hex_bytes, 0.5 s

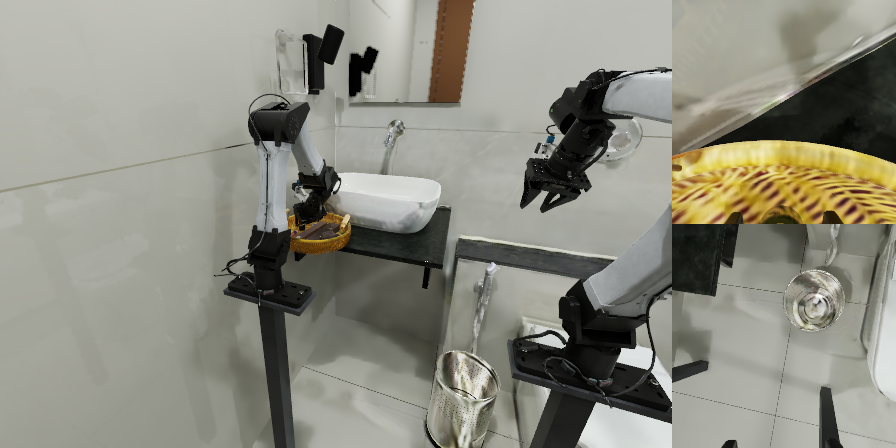R 426 204 613, -6 90 43, 96 17 -22, 39. L -119 394 985, -41 75 53, 80 1 60, 37. Camera 429, 0 38 93, 100 0 0

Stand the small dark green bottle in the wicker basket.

80080080080080080093F9747ED6347F17E483D98F
